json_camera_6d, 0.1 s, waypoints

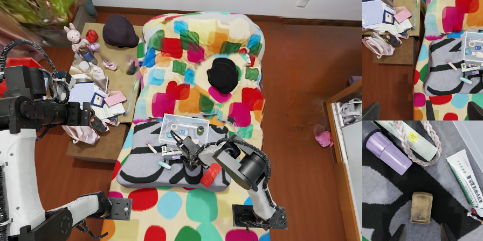R 49 212 970, -17 32 93, 71 -61 34, 35. L -330 -25 596, 2 -5 100, 100 6 -1, 94. Camera 1016, 1 -41 -91
{"right": {"position": [0.049, 0.212, 0.970], "rotation": [-0.679, -0.723, 0.127, 0.715, -0.613, 0.338], "gripper": 0.035}, "left": {"position": [-0.330, -0.025, 0.596], "rotation": [0.055, -0.997, -0.049, 0.998, 0.056, -0.012], "gripper": 0.094}}

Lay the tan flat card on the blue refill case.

{"right": {"position": [0.045, 0.213, 0.977], "rotation": [-0.646, -0.754, 0.115, 0.745, -0.591, 0.311], "gripper": 0.035}, "left": {"position": [-0.330, -0.025, 0.596], "rotation": [0.055, -0.997, -0.050, 0.998, 0.056, -0.013], "gripper": 0.094}}
